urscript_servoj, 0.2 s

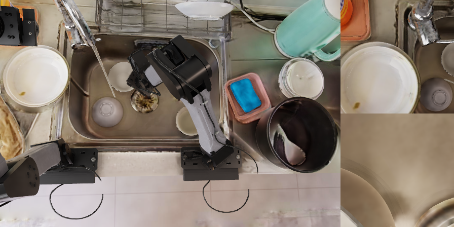R joints 36 138 57 9 -7 67, 295 16 47, 17 28 -95, -49 -81 -32, 40. L joints 12 77 99 -85 6 11, 273 270 518, 44 0 -90, -1 -100 0, 92. Camera -5 5 1049, 18 -12 -98, -2 -99 12
servoj([0.6263, 2.4054, 0.9905, 0.1579, -0.1209, 1.1734]) # right
rq_move(145) # right
servoj([0.2036, 1.3465, 1.7231, -1.4894, 0.1073, 0.1851]) # left
rq_move(0) # left

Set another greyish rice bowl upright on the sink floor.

servoj([0.6344, 2.4202, 0.9982, 0.1924, -0.1365, 1.1795]) # right
rq_move(255) # right
